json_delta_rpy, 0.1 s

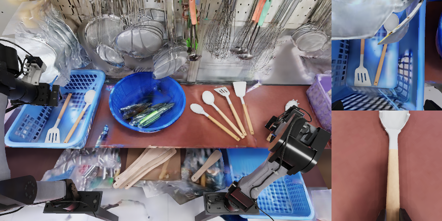R 339 -597 24, 53 -46 -71, -66 -75 0, 16. L 276 359 306, 48 2 -87, 0 -100 -3, 92. Camera -119 -38 825, 56 -1 -83, 1 -100 2

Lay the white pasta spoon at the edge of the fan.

{"right": {"position": {"x": 0.3, "y": 0.5, "z": 0.5}, "rotation": {"roll": 0.1, "pitch": 0.0, "yaw": 0.2}, "grip": 0.00}}
